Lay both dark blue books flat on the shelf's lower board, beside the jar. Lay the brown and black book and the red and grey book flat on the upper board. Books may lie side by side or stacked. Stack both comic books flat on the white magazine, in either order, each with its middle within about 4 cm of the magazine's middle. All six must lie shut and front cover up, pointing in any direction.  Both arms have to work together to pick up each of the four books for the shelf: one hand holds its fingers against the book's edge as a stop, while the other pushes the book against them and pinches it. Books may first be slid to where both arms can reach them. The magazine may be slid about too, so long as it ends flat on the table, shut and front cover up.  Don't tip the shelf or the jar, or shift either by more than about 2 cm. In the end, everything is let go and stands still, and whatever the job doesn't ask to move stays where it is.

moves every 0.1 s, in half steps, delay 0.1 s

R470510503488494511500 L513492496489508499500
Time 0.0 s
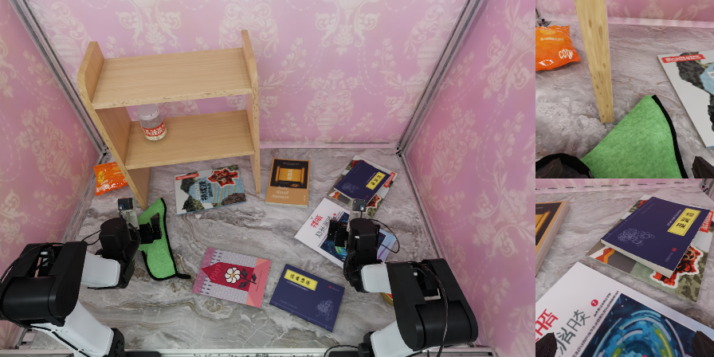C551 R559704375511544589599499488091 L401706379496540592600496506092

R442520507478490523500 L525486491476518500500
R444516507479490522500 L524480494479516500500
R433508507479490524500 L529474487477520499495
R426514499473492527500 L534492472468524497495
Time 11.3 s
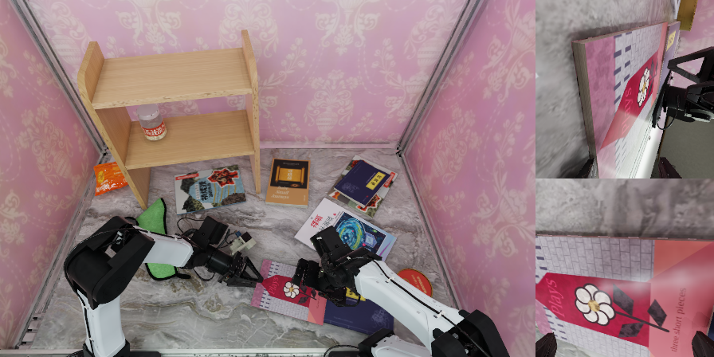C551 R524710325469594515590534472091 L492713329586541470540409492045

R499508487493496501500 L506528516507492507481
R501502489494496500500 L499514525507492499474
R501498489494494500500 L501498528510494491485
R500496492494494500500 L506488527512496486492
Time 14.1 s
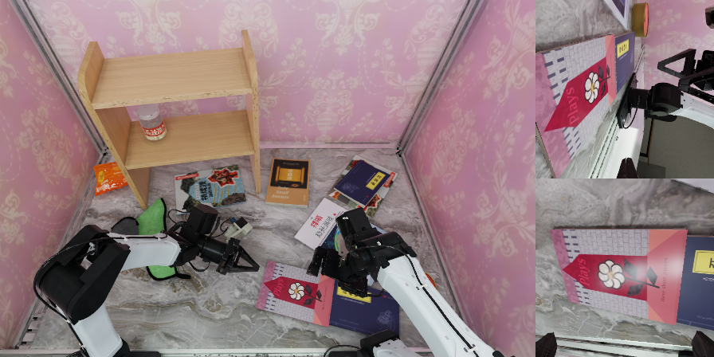C551 R533691323468594513590535472091 L491696332592527473526404492000

R504506480493496498500 L497506494491502502500
R502506487 L499506499493500504500
R500504492 L499506499494500503500
R500504494 L500506500
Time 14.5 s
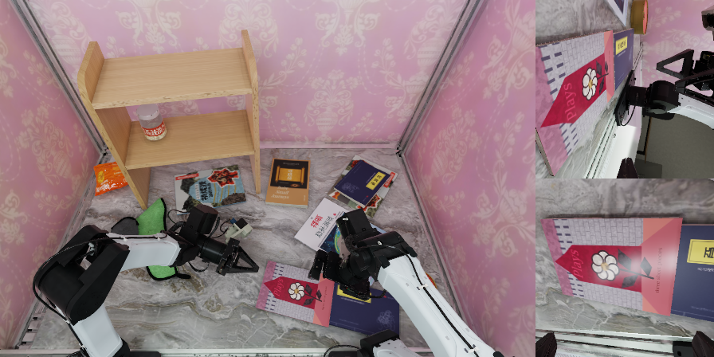C551 R533691321469594510590533472091 L491696331592527472526404494000

R500504497
R500504497
R500504497
R500504497
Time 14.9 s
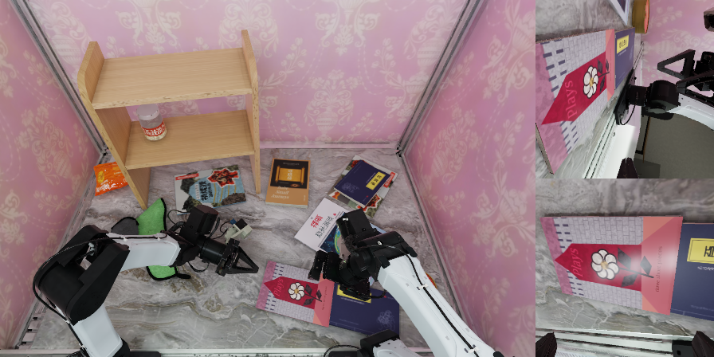C551 R533691320469594510590533473091 L491696331592527472527404495000

hold
hold
hold
hold
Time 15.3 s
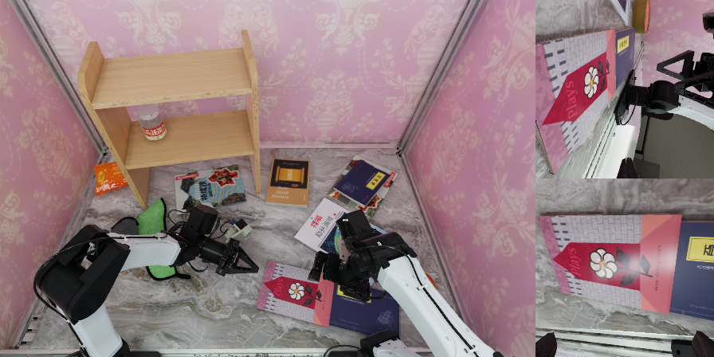C551 R534692320469595509591533473091 L491696331592527472527404496000

hold
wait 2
R473512506494504497494 L490488525505490506500
R447524513488506495494 L481476547508480512500
R450524513488508495500 L482476546509480510500
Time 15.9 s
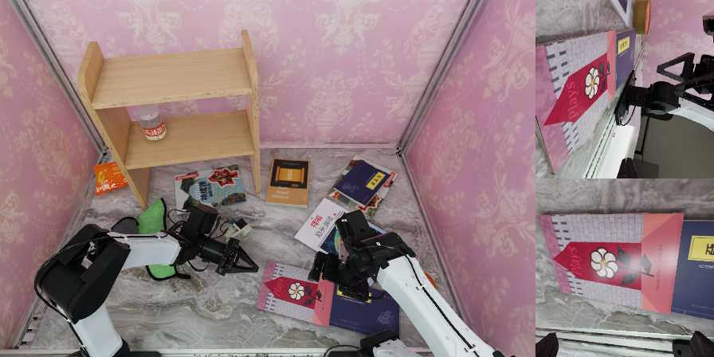C551 R532692320469595508591532473088 L491696333592528473528404497000

R449526509488510492495 L474470545512478513500
R442522501490510492500 L467468541512478513500
R431524489488506492500 L459466547512474516500
R432532481485504489500 L455460549513474515500
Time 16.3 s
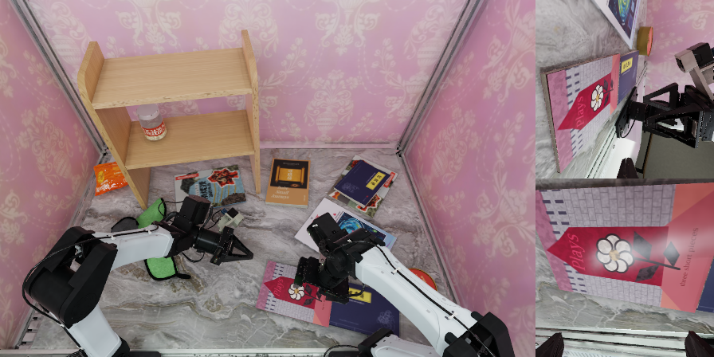C551 R521699316473596495593525473081 L486692342593534485534406499000

R436534474487506485500 L452460546515474516500
R440532473488504484500 L453462540512476516500
R456532475490504482494 L460468531512480513500
R471530483491506481494 L471474521511484512500
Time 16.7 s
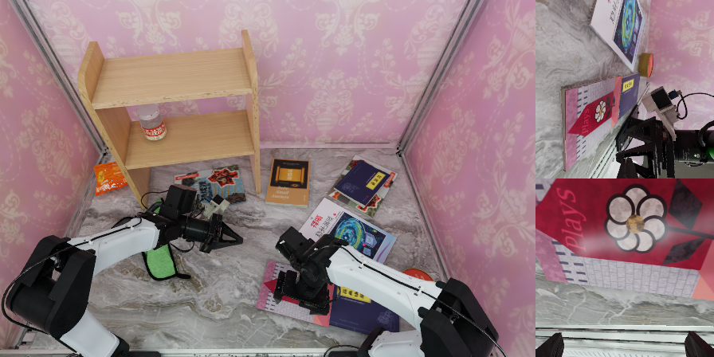C551 R512706309481597485596515474079 L479686349592539498539408500000

R485528486492504483500 L477480513511488509500
R488522489494504484500 L481482512510492508500
R490518492496502487500 L484480512511492506500
R493510498499502490500 L490480509512494505500
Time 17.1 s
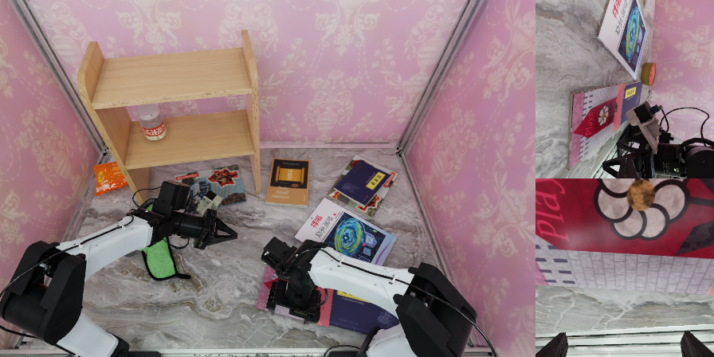C551 R510710305487597479596507474076 L477685351591541502541409502000

R499506501500502492500 L493486501511498503500
R506504500500502492500 L496490498510498502500
R509504498498502491500 L496494496507500502500
R514506495496502490500 L497496494506500500500
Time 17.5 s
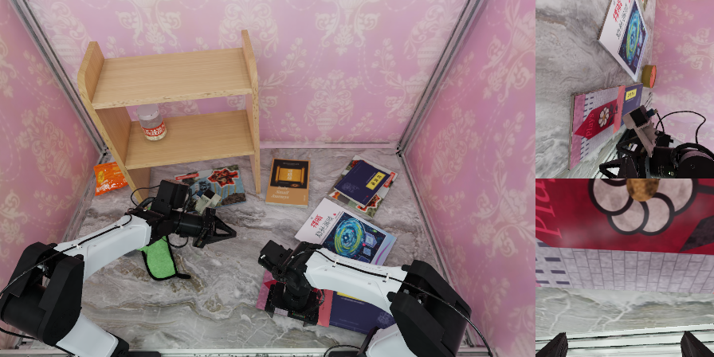C551 R510711304489597478597505474076 L476684351591542503542409502000

R519508491495500488500 L498498491
R520508490495500488500 L498498491
R520508490495500488500 L498498491
R519508491495502488500 L499496493
R516506494496502490500 L499496493
R516506494496500490500 L499494496
R514506495496500493500 L499494499
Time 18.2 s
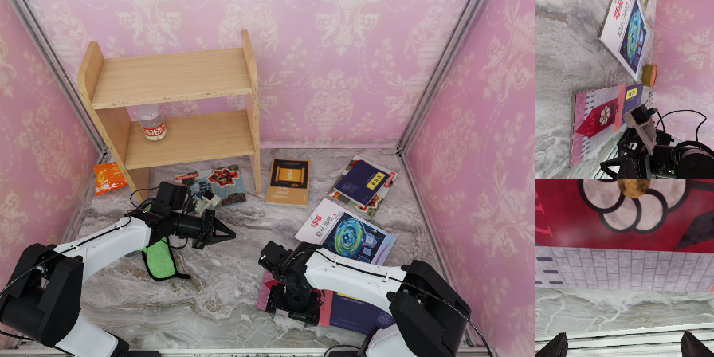C551 R511711304490597477597503474076 L476685350591542503542409501000

R510504496497500494500
R507502499
L500504500
hold
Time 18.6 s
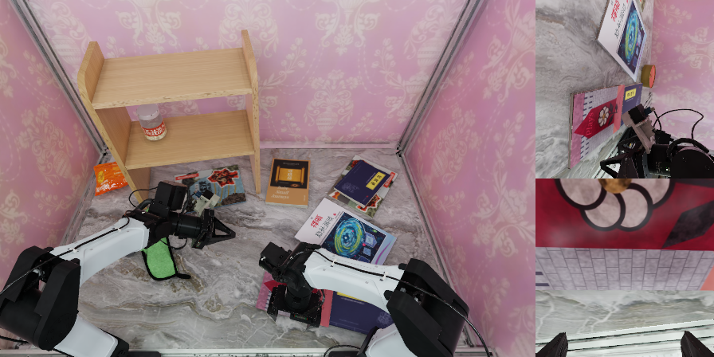C551 R512712303493597476597500474076 L476684350591542504542409500000

hold
hold
hold
R500518503
R501536504
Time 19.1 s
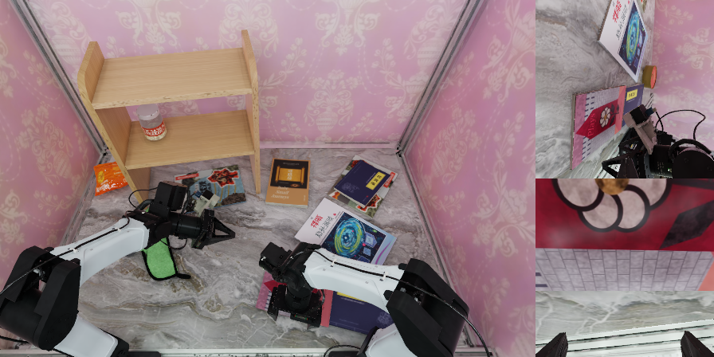C551 R512712303494597476597500475076 L476684350591542504542409500000

R501540507
R496532514
R490518522505500506500
R490514522505498506500
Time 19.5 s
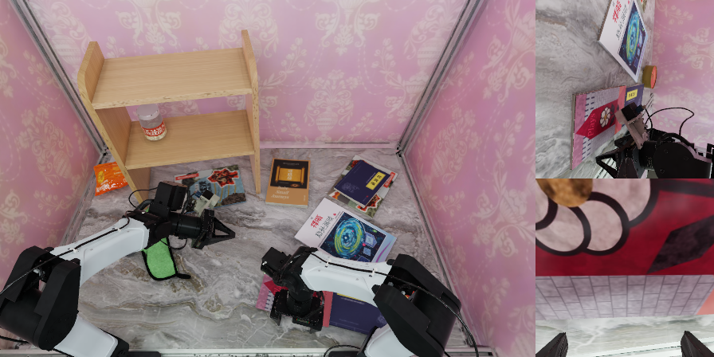C551 R515717302496596473597497475076 L476684350591542504542409500000

R493516519507498505500
R493518517507498505500
R496516520507500502500
R498516521507500502500
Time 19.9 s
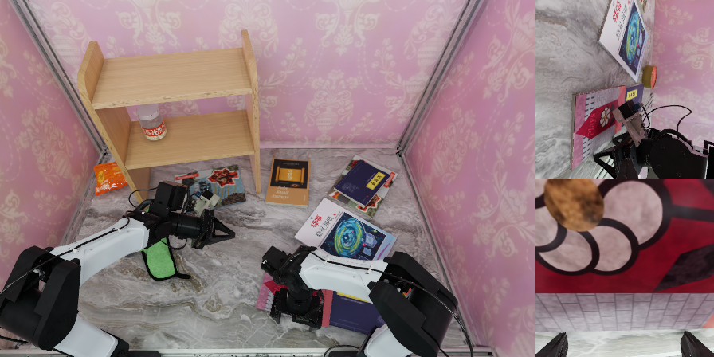C551 R514719303496596474597497476076 L476684350591542504542409500000

R500516535510498502500
R499514550513496502500
R501514567517496501500
R504512582521496500500
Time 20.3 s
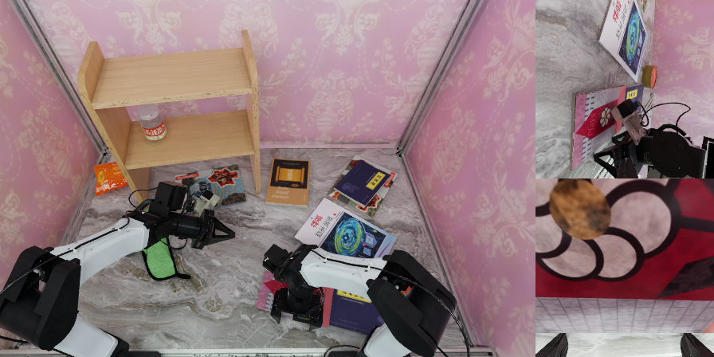C551 R515719304495596471598499478076 L476684350591542504542409500000

R510510574519498497500
R514510563516498494500
R510502532507500493500
R505496506502502493500
